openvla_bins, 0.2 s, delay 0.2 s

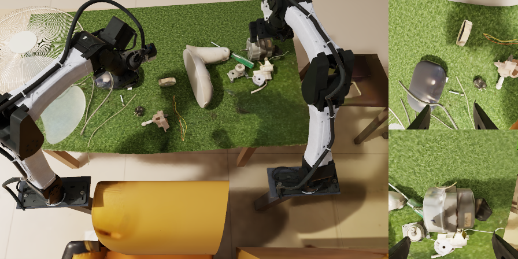R 243 -311 1084, -5 10 99, 99 -13 6, 92. L -196 -172 984, 19 7 98, 45 88 -15, 47. Camera 1036, 1 -34 -94

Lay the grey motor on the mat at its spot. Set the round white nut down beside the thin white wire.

128 128 128 128 128 128 255 144 130 153 129 130 139 127
